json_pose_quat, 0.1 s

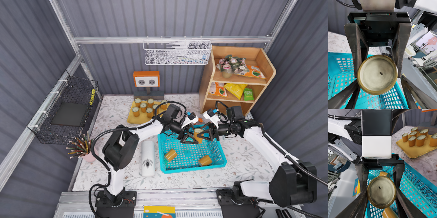R 255 -121 219, 10 92 -38, 83 -28 -47, 52. L 240 -106 193, -43 -87 -22, -83 28 48, 78. Camera -123 60 873, 63 0 -77, -2 -100 -1
{"right": {"position": [0.255, -0.121, 0.219], "rotation": [0.470, -0.742, -0.372, -0.300], "gripper": 0.052}, "left": {"position": [0.240, -0.106, 0.193], "rotation": [0.596, 0.570, -0.536, 0.182], "gripper": 0.078}}

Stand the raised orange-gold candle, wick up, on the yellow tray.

{"right": {"position": [0.256, -0.121, 0.219], "rotation": [0.470, -0.743, -0.372, -0.299], "gripper": 0.011}, "left": {"position": [0.239, -0.110, 0.189], "rotation": [0.593, 0.574, -0.534, 0.183], "gripper": 0.079}}
